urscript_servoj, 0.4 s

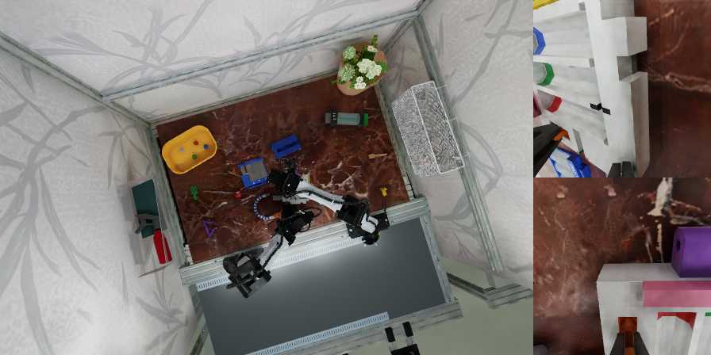R joints 48 128 102 -62 1 63, 294 20 42, 4 2 -100, -25 -97 -3, 5. L joints -65 91 40 -11 -25 50, 201 36 40, 56 -20 -81, -76 27 -59, 0. Camera 285 116 1378, 5 -1 -100, -27 -96 0
servoj([0.8432, 2.2312, 1.7793, -1.0772, 0.0215, 1.1011]) # right
rq_move(240) # right
servoj([-1.1424, 1.5932, 0.6961, -0.1989, -0.4332, 0.8691]) # left
rq_move(255) # left

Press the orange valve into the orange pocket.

servoj([0.8399, 2.2295, 1.7690, -1.0568, 0.0252, 1.0976]) # right
rq_move(199) # right
servoj([-1.0680, 1.3938, 0.7360, -0.4303, -0.3829, 0.9402]) # left
